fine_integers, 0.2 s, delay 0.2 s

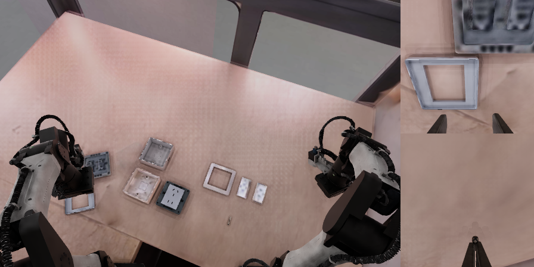R 243 -415 34, -20 -9 -98, 39 -92 0, 2. L 221 324 62, -4 1 -100, 24 -97 -2, 45. Camera 21 -5 839, 46 -1 -89, 2 -100 2
24289,-41531,3359,30181,6100,-3331,212,22148,32384,6249,-31041,-3851,660,4478

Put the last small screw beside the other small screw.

23563,-40992,7160,30267,6129,-3444,0,22433,32405,6449,-31157,-3984,336,4446
